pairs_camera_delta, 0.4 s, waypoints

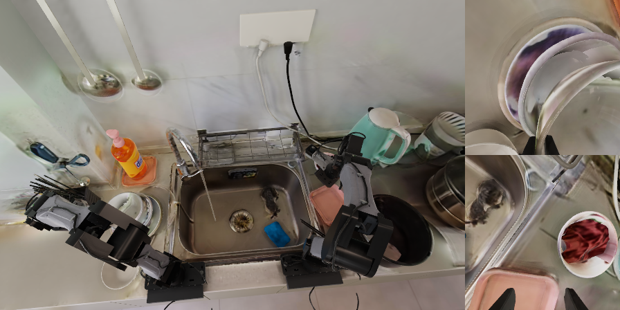R 339 65 884, 0 14 99, 73 -68 10, 45. L -415 230 798, 21 32 92, 56 -82 15, 9. Camera 902, -3 -57 -82

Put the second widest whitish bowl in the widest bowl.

R: position x=+15 y=-10 z=+31 rotation rx=+2.3 ry=+0.1 rz=+2.5 grip=+1 | L: position x=+6 y=-3 z=-3 rotation rx=+1.0 ry=+1.0 rz=-0.8 grip=-9
